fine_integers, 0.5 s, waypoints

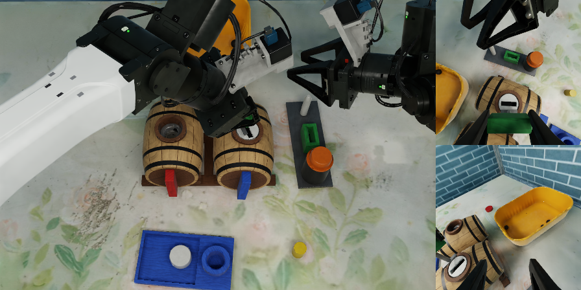R 438 -122 173, 40 84 -35, 84 -50 -23, 47. L 355 -33 187, 23 -55 -80, -92 -38 0, 43. Camera 11 4 730, 46 0 -89, 0 -100 0
43847,-12232,17347,-19187,-8969,-11325,4742,35531,-3286,18732,22331,-14927,7393,4347

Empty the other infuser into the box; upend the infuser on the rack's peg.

43847,-12233,17345,-19267,-8873,-11360,4776,35931,-4085,18332,21919,-15278,7266,0
